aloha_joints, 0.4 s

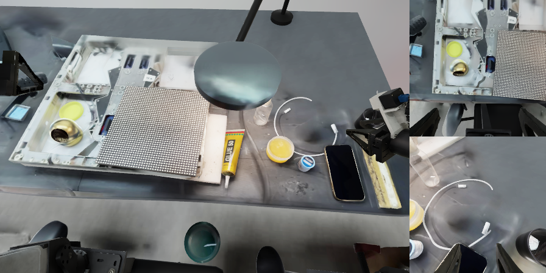R joints -21 84 41 -10 -40 -44, 354 -333 100, 67 43 -60, 57 -82 6, 43. L joints 14 77 98 -85 5 11, 271 362 303, 45 2 -89, 3 -100 -1, 93. Camera 49 9 566, 48 6 -87, 8 -100 -3
[0.243, 1.343, 1.713, -1.479, 0.092, 0.192, 1.00, -0.373, 1.463, 0.723, -0.169, -0.700, -0.765, 0.46]

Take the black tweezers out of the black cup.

[0.243, 1.343, 1.713, -1.479, 0.092, 0.192, 1.00, -0.463, 1.602, 0.786, 0.050, -0.729, -0.609, 0.47]
